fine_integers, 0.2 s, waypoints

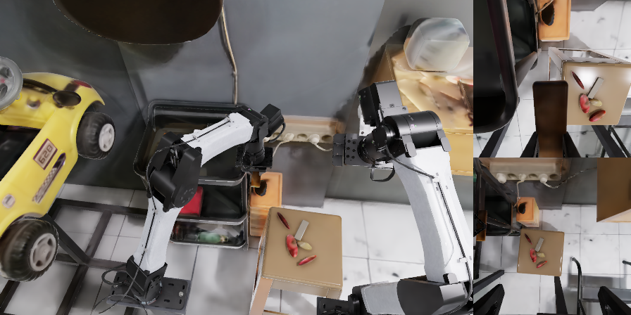R 271 -214 317, 48 1 -88, 3 -100 0, 95. L 363 26 88, 9 -6 -99, 2 -100 6, 23. Camera -215 -20 920, 60 11 -79, 13 -99 -3
27101,-21370,31717,-30402,-423,-7827,9460,36298,2554,8754,30791,362,1311,2305

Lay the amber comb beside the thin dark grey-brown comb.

27100,-21361,31721,-30399,-430,-7829,9460,37262,6526,11191,30624,407,1644,664
